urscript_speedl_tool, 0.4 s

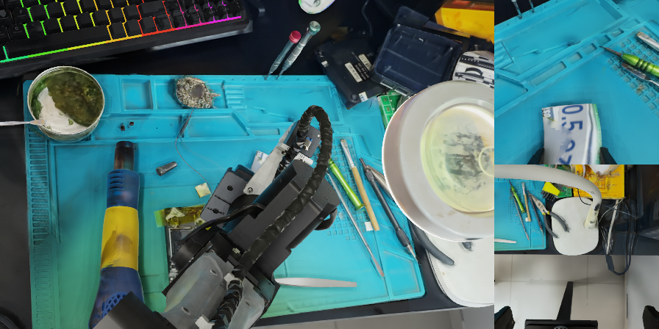R 543 389 99, -6 87 49, 99 -1 14, 93. L 228 691 264, 32 67 67, 90 0 -43, 40. Camera 707, 27 89 37, 96 -29 0

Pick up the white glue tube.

speedl(in_tool([0.000, 0.000, 0.000, 0.00, 0.00, 0.00]), a=5) # right
rq_move(0) # right
speedl(in_tool([-0.002, 0.038, -0.003, -1.24, 0.03, 0.96]), a=5) # left
rq_move(157) # left
